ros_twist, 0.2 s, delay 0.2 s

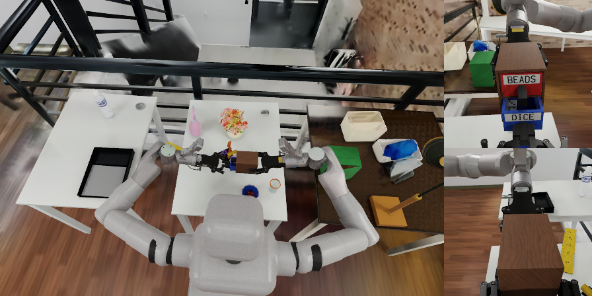R 374 -82 340, 2 96 -26, 100 -2 -1, 60. L 376 30 316, -2 -98 -20, -100 2 1, 10. Camera -130 26 1279, 52 3 -85, 5 -100 0

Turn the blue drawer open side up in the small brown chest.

right_twist: {linear: {x: 0.000, y: 0.000, z: 0.000}, angular: {x: 0.00, y: 0.00, z: 0.00}}
right_gripper: {position: 0.046}
left_twist: {linear: {x: -0.002, y: -0.024, z: -0.003}, angular: {x: 0.00, y: 0.00, z: 0.00}}
left_gripper: {position: 0.000}
